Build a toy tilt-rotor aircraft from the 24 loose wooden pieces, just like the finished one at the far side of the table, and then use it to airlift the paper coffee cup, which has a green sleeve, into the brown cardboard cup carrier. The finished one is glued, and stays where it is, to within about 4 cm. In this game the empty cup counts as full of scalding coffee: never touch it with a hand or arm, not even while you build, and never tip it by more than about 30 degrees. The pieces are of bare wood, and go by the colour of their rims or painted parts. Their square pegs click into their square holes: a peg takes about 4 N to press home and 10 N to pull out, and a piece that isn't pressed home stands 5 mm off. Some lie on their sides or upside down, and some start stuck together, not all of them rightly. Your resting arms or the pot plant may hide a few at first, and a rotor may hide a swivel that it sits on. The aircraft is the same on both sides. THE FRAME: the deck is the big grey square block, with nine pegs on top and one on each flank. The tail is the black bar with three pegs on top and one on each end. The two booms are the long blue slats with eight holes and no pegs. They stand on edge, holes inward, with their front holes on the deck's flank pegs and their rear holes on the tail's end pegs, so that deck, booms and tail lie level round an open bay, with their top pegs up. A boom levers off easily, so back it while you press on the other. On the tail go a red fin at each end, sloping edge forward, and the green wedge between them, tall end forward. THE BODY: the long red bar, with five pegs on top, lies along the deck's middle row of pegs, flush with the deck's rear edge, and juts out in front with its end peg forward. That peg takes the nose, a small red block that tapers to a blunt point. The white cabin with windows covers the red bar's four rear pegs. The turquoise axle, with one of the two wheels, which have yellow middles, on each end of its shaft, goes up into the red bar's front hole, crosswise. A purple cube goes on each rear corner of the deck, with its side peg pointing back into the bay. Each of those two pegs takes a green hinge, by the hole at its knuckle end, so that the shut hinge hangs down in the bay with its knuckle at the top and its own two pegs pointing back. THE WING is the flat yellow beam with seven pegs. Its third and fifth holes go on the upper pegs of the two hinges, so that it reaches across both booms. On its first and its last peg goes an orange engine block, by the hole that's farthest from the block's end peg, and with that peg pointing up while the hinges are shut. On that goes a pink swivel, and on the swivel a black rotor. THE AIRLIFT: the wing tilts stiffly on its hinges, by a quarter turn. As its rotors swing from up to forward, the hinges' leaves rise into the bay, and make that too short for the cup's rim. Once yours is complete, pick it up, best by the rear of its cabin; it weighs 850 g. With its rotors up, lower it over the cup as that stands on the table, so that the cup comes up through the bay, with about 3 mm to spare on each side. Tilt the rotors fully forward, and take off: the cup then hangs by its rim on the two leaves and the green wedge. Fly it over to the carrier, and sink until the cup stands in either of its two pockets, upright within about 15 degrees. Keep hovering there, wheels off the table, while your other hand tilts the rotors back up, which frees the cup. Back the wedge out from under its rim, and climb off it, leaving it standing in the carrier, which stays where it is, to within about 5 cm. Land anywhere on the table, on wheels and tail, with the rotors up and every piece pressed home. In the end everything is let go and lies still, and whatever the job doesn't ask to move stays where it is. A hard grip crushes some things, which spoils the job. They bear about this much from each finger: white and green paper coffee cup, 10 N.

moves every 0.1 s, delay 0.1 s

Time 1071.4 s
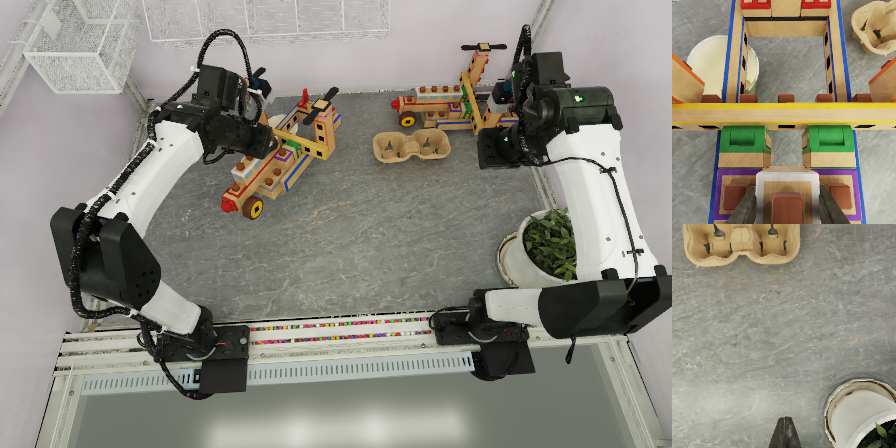C562 R573646362498591541600500505000 L461658386536579550588489454031

L474492522511480507490
L476493520511482507490
L478493520511484507490
L480493518511487507490
L481493517511488507490
